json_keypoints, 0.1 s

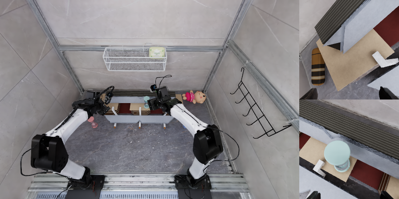R 437 -87 208, 66 33 -68, 44 -90 -1, 71. L 434 261 182, 71 0 -71, -51 -70 -50, 71. Camera -125 -53 888, 65 -1 -76, 0 -100 0
{"right": {"points": [357.8, -126.4, 289.6, 416.7, -46.2, 208.6, 456.8, -128.1, 207.9]}, "left": {"points": [349.4, 261.7, 267.2, 410.7, 229.4, 159.1, 457.3, 293.1, 205.1]}}

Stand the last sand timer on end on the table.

{"right": {"points": [363.2, -114.7, 294.0, 421.6, -31.9, 215.1, 464.5, -112.7, 215.1]}, "left": {"points": [348.9, 260.6, 271.0, 411.4, 228.3, 163.5, 457.7, 292.1, 210.5]}}
